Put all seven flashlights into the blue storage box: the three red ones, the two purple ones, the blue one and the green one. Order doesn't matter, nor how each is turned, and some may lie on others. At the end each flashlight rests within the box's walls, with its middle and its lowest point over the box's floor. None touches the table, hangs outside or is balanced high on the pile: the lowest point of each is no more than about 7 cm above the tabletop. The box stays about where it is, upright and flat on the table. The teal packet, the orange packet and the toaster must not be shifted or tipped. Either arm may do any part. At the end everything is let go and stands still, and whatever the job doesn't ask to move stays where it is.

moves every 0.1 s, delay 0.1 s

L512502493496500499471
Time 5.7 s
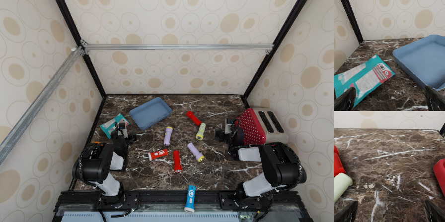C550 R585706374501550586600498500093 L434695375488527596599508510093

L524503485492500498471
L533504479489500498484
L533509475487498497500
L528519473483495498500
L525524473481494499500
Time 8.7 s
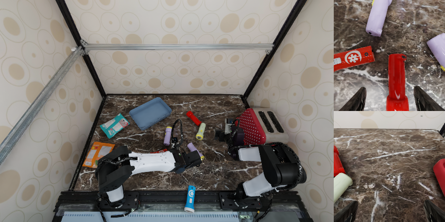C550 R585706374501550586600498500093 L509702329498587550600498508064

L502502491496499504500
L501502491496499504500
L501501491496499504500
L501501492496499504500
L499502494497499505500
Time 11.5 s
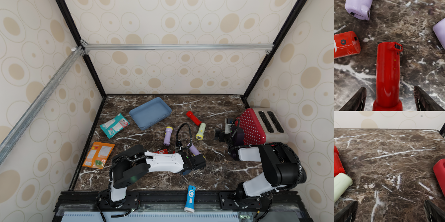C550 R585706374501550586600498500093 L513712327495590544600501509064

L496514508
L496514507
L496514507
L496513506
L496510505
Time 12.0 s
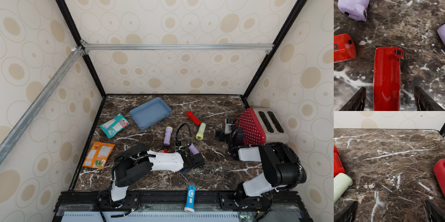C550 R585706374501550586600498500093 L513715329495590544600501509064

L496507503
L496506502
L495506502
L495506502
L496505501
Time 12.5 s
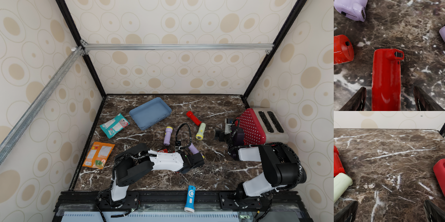C550 R585706374501550586600498500093 L513717330495589544600501509064

L499503501
hold
hold
hold
hold
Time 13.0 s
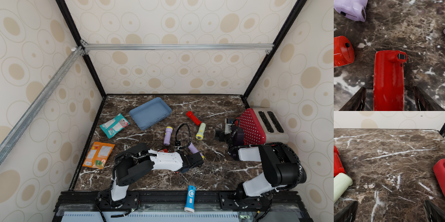C550 R585706374501550586600498500093 L512718331495590544600501508064

hold
L499500499500501500460
L499500499500501500460
L500499500500501500460
L500499500500500500464
L500499500500500500463
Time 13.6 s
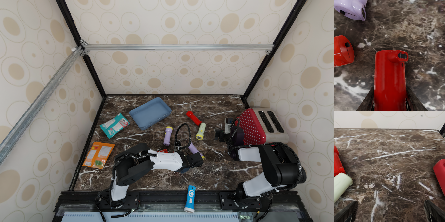C550 R585706374501550586600498500093 L512718330495590544600502508037

L500499500500500500463
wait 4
L500483497500502500490
L500467495499504500490
L496449501499508500490
L497434510499511499490
L492437521500513498490
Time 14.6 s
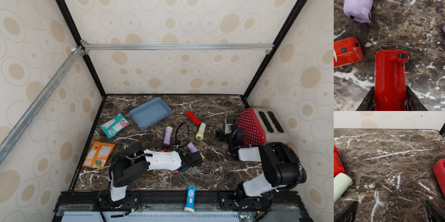C550 R585706374501550586600498500093 L510712330495591542600504503037

L486448527499513500490
L480464529499514502490
L481472530499515502490
L483475533500516500490
L484477535501516499490
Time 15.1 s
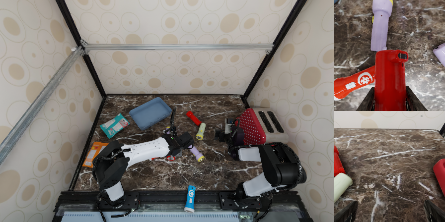C550 R585706374501550586600498500093 L502698341499592539600505492037

L484480536501517498490
L487483538502517497490
L489484539503517496490
L490483540504518496490
L491483541505518495490
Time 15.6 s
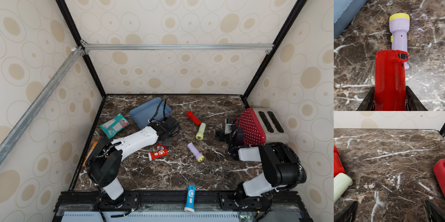C550 R585706374501550586600498500093 L490697354501594534597507479037

L492482544505518495490
L493483546506517495490
L493484548506517495490
L492487547506517496490
L491487547506517496490
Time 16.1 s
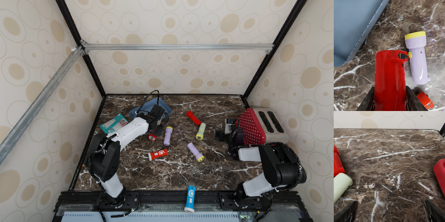C550 R585706374501550586600498500093 L482696367507595532594504466037

L491485548506517496490
L491485547506517496490
L490485546506517496490
L488487543506517497490
L487489542505517497490
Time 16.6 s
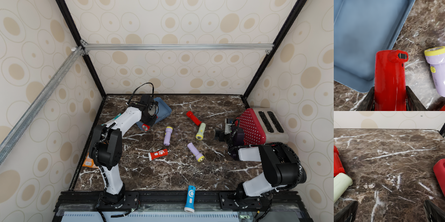C550 R585706374501550586600498500093 L472695385514594531587503451037

L486489542505517497490
L487489542505517497490
L486490541505517497490
L487492540505517496490
L486495539504516496490
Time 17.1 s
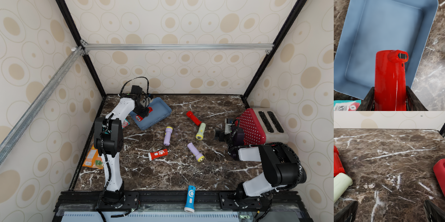C550 R585706374501550586600498500093 L462695401519593530579503439037

L486499538504516496490
L487503536504516497490
L490510531504516497490
L492516528504516496490
L498522520504514496490
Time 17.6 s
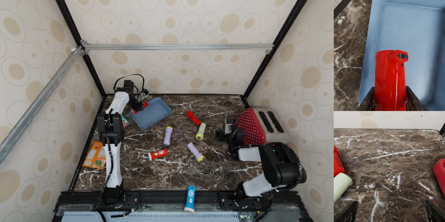C550 R585706374501550586600498500093 L453700415525593529569504428037

L503523514504512496490
L508519509505511496490
L510509510506508496490
L510509510505506496490
L509509511505504496490
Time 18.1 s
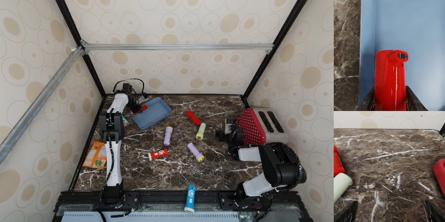C550 R585706374501550586600498500093 L450709417528593525561503421037

L509511510504503496490
L509511509504502496490
L509510509504502496490
L509509509504502496490
L509508509504502496490
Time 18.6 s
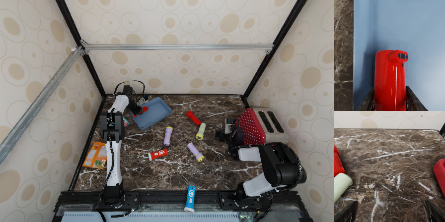C550 R585706374501550586600498500093 L451713418529592526560503420037

L509508509504502496490
L510505508503502496490
L510502508503502496490
L509500508503502496490
L509497508504502496490
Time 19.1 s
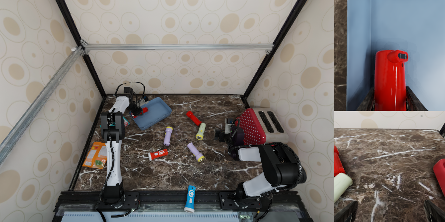C550 R585706374501550586600498500093 L451716418529592525560503420037

L509496508504502496490
L509496508504502496490
L506497506503501497490
L504498504
L502498502
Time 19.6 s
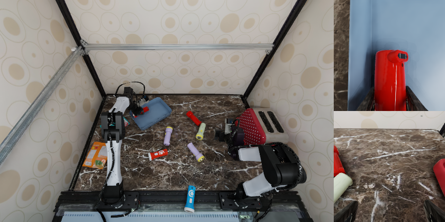C550 R585706374501550586600498500093 L452716420532591527559503420037

L501498501
hold
hold
hold
L499499499499500501514
L499500499499500501510
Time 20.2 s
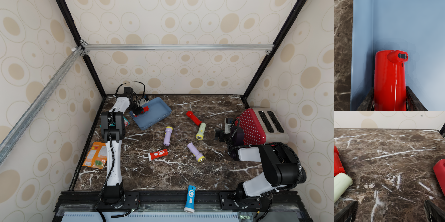C550 R585706374501550586600498500093 L453716421533590528559504419037

L499499499500500501509
hold
L499501499
L499501499
L496486495
L493471492
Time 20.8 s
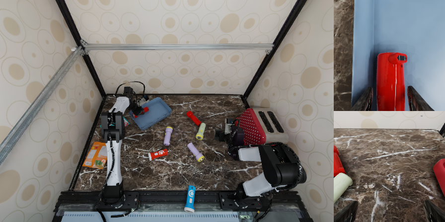C550 R585706374501550586600498500093 L453716421533590529559504419047

L490452488
L489432487
L490426484503502502500
L492432478502503502500
L501458466499504502500
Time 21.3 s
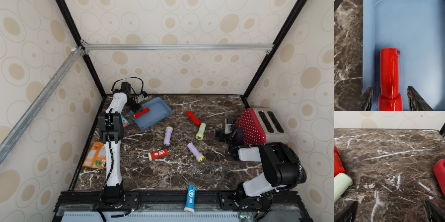C550 R585706374501550586600498500093 L451702417532591527559503419047

L509481457497505503500
L513495452496505503500
L515498456499505503500
L518494463503506503500
L518492465504506504500
